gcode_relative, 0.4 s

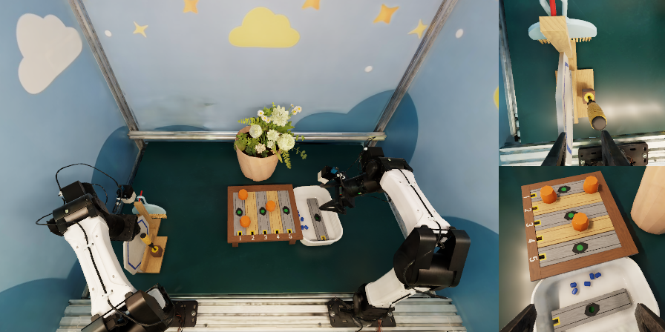R 314 -205 207, 14 69 -71, 98 -20 -1, 91. L 187 397 211, 34 -6 -94, -5 -100 5, 30. Camera -125 58 890, 64 -1 -77, 0 -100 2

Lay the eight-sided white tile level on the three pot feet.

T1 G91 G1 X0.0 Y0.0 Z0.0 A0.0 B0.0 C0.0 S92.2
T2 G91 G1 X-6.5 Y10.7 Z-0.2 A0.4 B0.1 C1.9 S29.5
